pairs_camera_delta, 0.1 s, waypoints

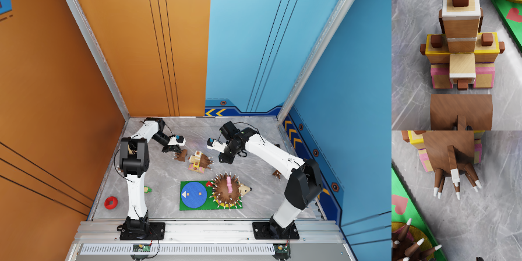R 137 146 833, -26 51 82, 43 -70 57, 30. L -92 119 923, 70 58 41, -29 76 -58, 7. Camera 884, -1 -65 -76

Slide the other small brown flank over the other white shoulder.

R: position x=+0 y=-1 z=+0 rotation rx=-0.1 ry=-0.5 rz=-0.2 grip=+1 | L: position x=+8 y=+5 z=+3 rotation rx=-2.6 ry=+1.6 rz=-2.0 grip=-7
